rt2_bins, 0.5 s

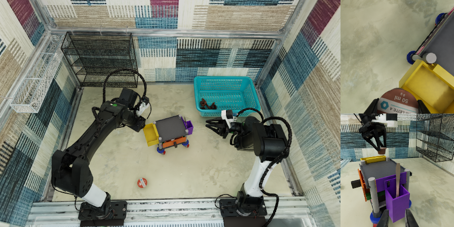R 341 -172 165, 19 98 2, 98 -19 -1, 20. L 333 152 186, 34 -26 -91, -58 -82 2, 42. Camera -168 33 982, 57 -3 -82, -2 -100 1

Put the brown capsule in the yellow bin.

0 128 128 128 128 128 128 200 119 117 125 128 127 115 149
